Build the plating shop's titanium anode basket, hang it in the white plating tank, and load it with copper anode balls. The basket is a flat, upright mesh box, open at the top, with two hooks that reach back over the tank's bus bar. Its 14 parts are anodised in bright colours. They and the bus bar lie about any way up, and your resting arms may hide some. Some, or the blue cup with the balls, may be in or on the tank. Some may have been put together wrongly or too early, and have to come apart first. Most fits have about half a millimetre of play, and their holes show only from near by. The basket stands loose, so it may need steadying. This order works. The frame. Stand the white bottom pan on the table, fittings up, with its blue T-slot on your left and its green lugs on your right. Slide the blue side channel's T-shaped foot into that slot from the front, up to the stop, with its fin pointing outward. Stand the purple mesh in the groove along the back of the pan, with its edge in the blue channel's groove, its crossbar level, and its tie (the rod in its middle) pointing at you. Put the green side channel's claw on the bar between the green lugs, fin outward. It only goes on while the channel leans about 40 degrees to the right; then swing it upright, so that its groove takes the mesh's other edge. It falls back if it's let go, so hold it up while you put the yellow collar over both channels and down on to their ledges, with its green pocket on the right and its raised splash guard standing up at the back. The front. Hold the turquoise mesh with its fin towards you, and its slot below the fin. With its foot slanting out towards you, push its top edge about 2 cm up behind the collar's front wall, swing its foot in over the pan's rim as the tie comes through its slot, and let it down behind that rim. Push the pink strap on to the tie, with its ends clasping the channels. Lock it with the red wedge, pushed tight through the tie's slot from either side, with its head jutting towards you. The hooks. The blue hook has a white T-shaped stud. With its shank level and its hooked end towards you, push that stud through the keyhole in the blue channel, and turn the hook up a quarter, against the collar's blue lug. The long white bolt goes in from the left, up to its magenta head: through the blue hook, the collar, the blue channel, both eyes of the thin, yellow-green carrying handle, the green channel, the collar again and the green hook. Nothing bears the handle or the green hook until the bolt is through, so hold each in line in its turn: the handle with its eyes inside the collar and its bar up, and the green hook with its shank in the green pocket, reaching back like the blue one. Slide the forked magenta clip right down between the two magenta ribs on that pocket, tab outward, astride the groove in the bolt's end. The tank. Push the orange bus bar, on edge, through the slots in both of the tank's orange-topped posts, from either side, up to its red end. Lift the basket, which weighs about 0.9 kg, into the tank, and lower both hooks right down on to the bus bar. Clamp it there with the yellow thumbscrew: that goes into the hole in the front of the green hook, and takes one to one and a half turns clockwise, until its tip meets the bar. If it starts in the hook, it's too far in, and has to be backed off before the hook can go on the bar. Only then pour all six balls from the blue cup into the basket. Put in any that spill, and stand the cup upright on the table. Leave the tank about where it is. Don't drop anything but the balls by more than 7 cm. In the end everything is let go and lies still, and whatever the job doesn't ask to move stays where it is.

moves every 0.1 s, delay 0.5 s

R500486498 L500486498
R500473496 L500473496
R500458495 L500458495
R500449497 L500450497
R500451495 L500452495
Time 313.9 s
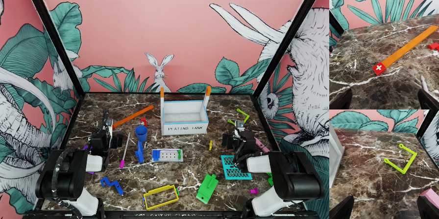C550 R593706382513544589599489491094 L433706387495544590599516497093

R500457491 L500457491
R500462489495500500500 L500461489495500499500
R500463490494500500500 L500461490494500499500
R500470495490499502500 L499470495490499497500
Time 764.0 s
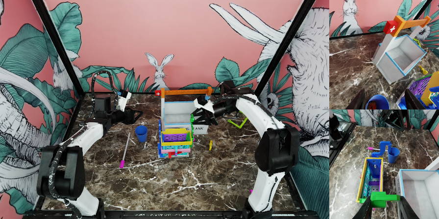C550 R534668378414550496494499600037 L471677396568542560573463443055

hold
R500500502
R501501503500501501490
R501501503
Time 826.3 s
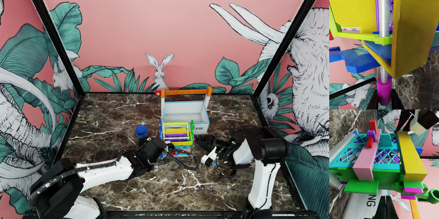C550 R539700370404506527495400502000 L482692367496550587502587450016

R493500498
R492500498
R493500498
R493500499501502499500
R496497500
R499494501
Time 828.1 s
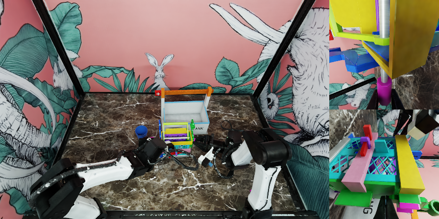C550 R536698368404507528494400504000 L482692367496550587502587450016

R501498501
hold
hold
L503500500500501500507
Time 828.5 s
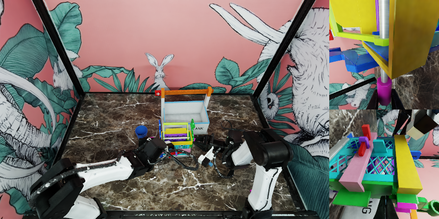C550 R536697368404507528494400503000 L482692367496550587502587450016

L507501501
L511500501
L515501501
L516501501
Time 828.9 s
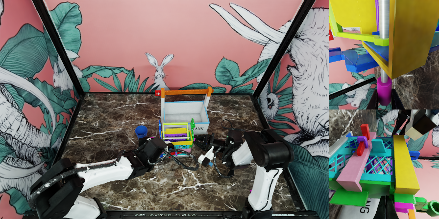C550 R536697368404507528493400502000 L482692367496550587502587450016

L513502501
L510503500
L510503500
L511503500
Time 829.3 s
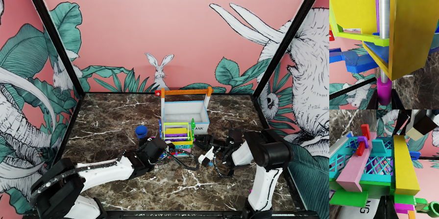C550 R536697368404507528493400502000 L484692367497549587501587451017

R499498499 L512503500
R497498498 L510503500
R497498499 L506503499
R498498499 L504503499
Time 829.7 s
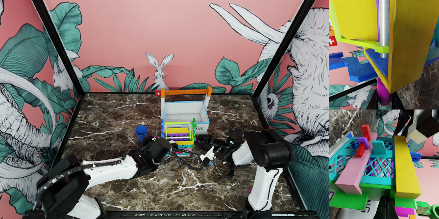C550 R536697369405507529493400502000 L487691368497548588501588452017

R498499499 L503502499
R498499499 L503502499
R499498499 L503502500
R499499499 L503502500
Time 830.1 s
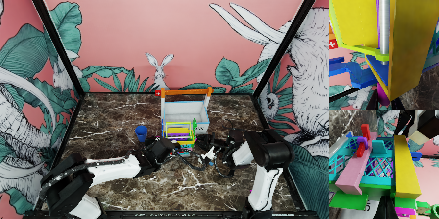C550 R536697369405507529493400503000 L489692368497548588501588452017

R499499499 L503502500
R499499499 L502502499
R499499499 L502502499
R499499499 L502502499
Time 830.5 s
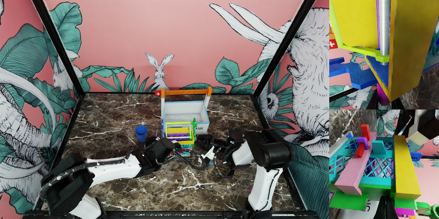C550 R536697369405507529493400502000 L489692368497549587502587451017

R499499499 L502502499
R499499499 L502502499
R499499499 L502502499
L502502499499501500509
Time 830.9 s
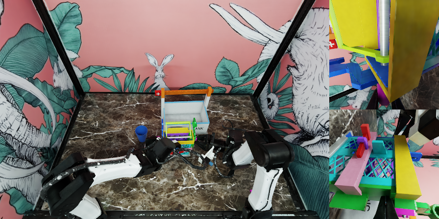C550 R536697369405507530493400502000 L490692368496549587502587451017

L502502498
L502502498
L503501498
L504501499
L506501499
L507501499
L509501499
L510501498
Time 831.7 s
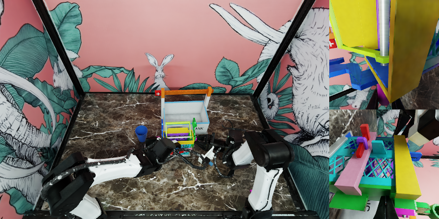C550 R536697369405507530493400502000 L489692368496549587502587451017

L512501498499503498500
L511500498499503498500
L511500498499503498500
L511500498499504497500
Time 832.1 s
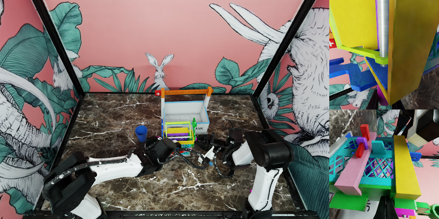C550 R536697369405507530493400502000 L489692368494549587502587451017

L510500498499504497500
L511500498499504497500
L511500497499504497500
L511500498499504497500
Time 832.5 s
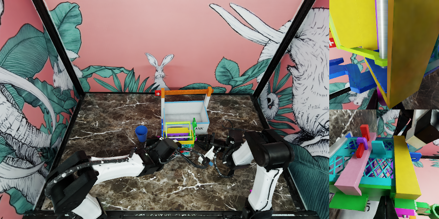C550 R536697369405507530493400502000 L490692368492548587501588452017

L511500498499504497500
R499500499500499501508 L511500498499504497500
L512500498499504497500
R499501499 L512500498499504497500
R499502499 L511500498499505497500
R499503499 L511499497499505497500
R498504499 L511499497499505497500
R498504499 L511499497499505497500
R498505499 L512499497499505497500
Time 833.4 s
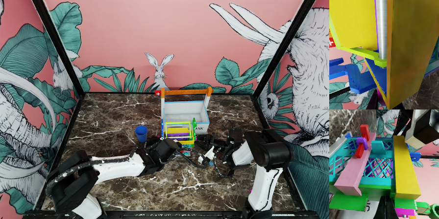C550 R536697369405507530494400502000 L490692368491548587501588452017

R498505499 L511499497499505497500
R498505499 L512499497499505497500
R498505499 L512499497499505497500
R498505499 L512499497499505497500
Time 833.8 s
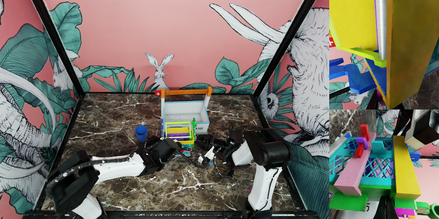C550 R536697369405506530494400501000 L490692368491548587501588452017

R498505499 L512499497499505497500
R498505499 L512499497499505497500
R498505499 L512499497499505497500
R498505499 L511499497499505497500
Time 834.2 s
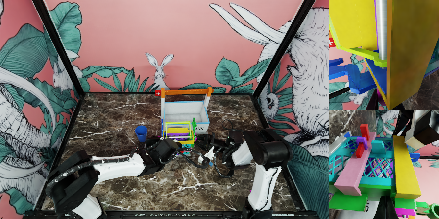C550 R536697369405506530494400500000 L489692368491548587501588452017

R499505499 L508499498499505497500
R500505499 L506499498499505497500
R500505499 L505499498499505497500
R500505499 L502499498499505497500
R501505499 L499499498499505497500
R501505499 L499500498499505497500
R501505499 L499499498500504497500
R501505500 L500500498500504497500
R501505500 L500500498500503498500
R501505500 L500499498500503498500
R501505500 L499499498500503498500
R501505500 L500499498500503498500
R501505500 L500499498500503498500
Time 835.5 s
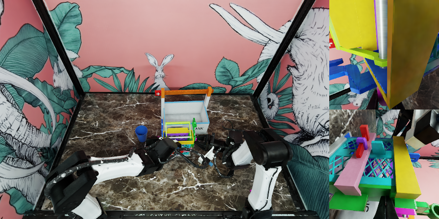C550 R536697369404506529494400500000 L489692368493549587501587451017

R501505500 L500499498500503498500
R501505500 L500499498500503498500
R501505500 L500499498500503497500
R501503500 L500499498500503497514
R501500500 L499499498500503498513
R502501501 L495501498500502500507
R504502503497502499500 L487507497498499504500
R504503504497503499500 L487508498499498504500
R504503504497503499500 L488508498498498505500
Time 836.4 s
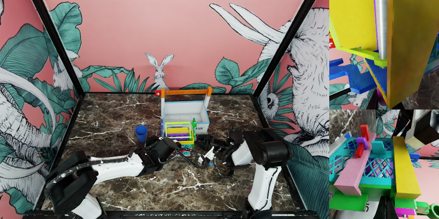C550 R536697369404505529494400500000 L490692368494549587502587451020

R504503504497503499500 L489508499498498505500
R504503504497503499500 L491506500498498504500
R504503504497503499500 L492506499499498504500
R504503504497503499500 L494505498499498503500
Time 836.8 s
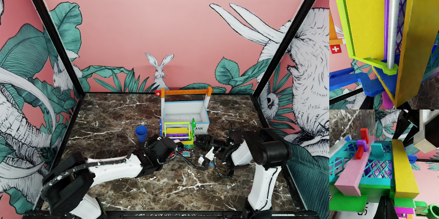C550 R535696368404505526495400499000 L493690368501548588504588452029

R504502504498503499500 L496504498499499503500
R504502504499503500500 L498501499
R503502504
R502502503
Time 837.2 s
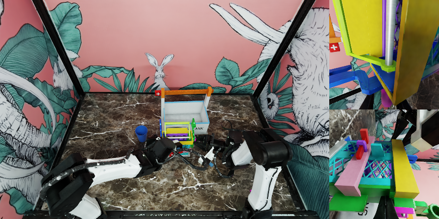C550 R535696368404505526495400500000 L492691368500548587503587452029

R502502502
R502502502 L501499501
R501502501 L501499501
R501502501 L501499501
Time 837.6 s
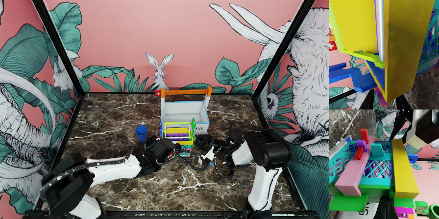C550 R535696368404506526494400501000 L490692367498549587501587451029

R501502501 L502499501
R501502501 L502499501
hold
hold
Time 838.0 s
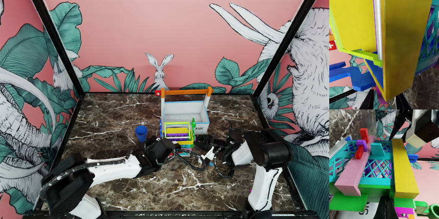C550 R535696368404506527494400501000 L490692367497549587501587451029

L502499501
hold
hold
hold
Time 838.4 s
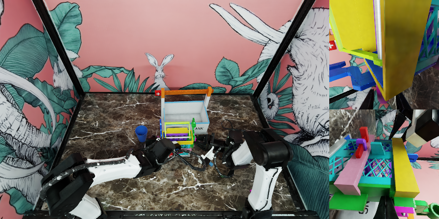C550 R536696368404505528494400500000 L490692367497549587501587451029

hold
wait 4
R501501499 L499499502
R501502499 L498499504499501499500
R501502499 L497498505499502499500
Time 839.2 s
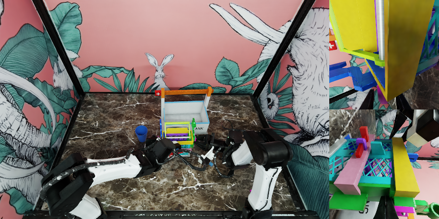C550 R536696368404505528495400501000 L490692368498549587501587451029

R500502499 L497498505498503499500
R500502499 L500498503498504499500
L503497500499504499500
L504496499499504498500
L504496499500503498500
L503496499500503498500
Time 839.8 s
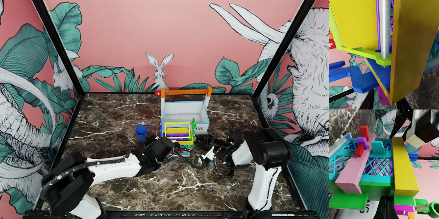C550 R536697368404506528494400501000 L489692369496550587502587450029

L502496499
L501496499
hold
hold
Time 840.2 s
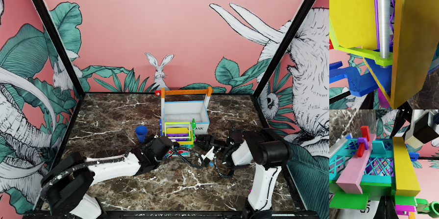C550 R536697368404506528494400501000 L488693369497551586501586449029

L499502500
L498502500
L498502500
L499502500
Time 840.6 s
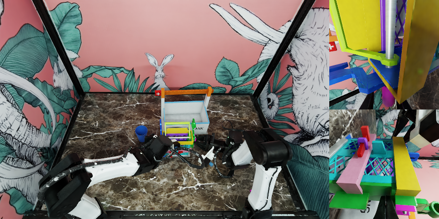C550 R536697368404506528494400501000 L489691369500551586501586449029

L499502499
L499502499
L499502499
L499502499
L499502499
L499502499
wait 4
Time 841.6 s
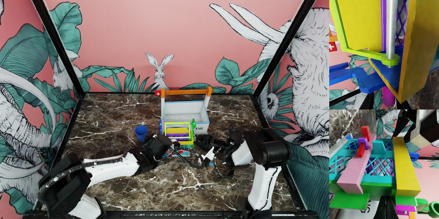C550 R536697368404506528494400501000 L489691369501551586501586449029

L500502501
L500503502
L500503502
L500504502
L499504501499500501495
L499504501499500501495
L499504501499500501494
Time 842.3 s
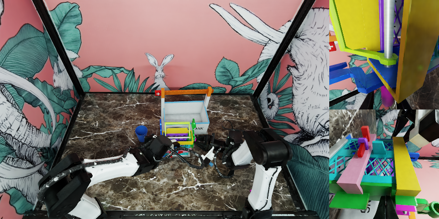C550 R536697368404506528494400501000 L489692369501551586501586449029

L499504501499500501494
L500503501499500501494
L500502501500500501494
L500501501500500501494
